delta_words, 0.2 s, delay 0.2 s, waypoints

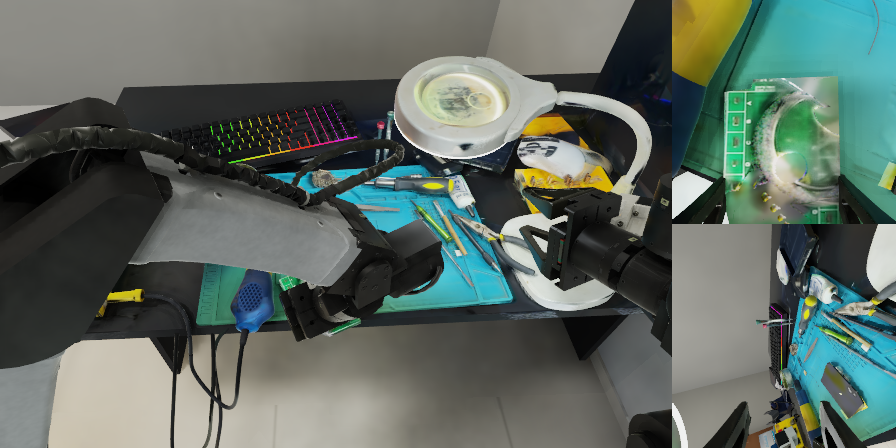R 237 394 371, -36 35 87, 13 94 -32, 51. L -22 537 331, -22 87 44, 90 0 44, 76. Camera 551, 0 74 67, 100 0 0

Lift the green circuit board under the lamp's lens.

R left 1 down 2 tipnear 1 ccw 1 open 1 L left 1 up 44 near 1 tipaway 3 tipright 6 close 6
